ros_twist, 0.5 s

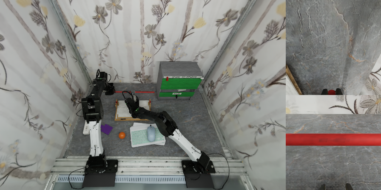R 534 132 34, 94 3 -34, 3 -100 0, 21. L 562 303 87, 41 -26 -88, 91 2 41, 10. Camera -107 61 878, 63 -1 -78, 0 -100 2

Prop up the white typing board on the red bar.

right_twist: {linear: {x: -0.025, y: -0.001, z: 0.080}, angular: {x: 0.00, y: 0.00, z: 0.00}}
right_gripper: {position: 0.018}
left_twist: {linear: {x: 0.000, y: 0.000, z: 0.000}, angular: {x: 0.00, y: 0.00, z: 0.00}}
left_gripper: {position: 0.000}
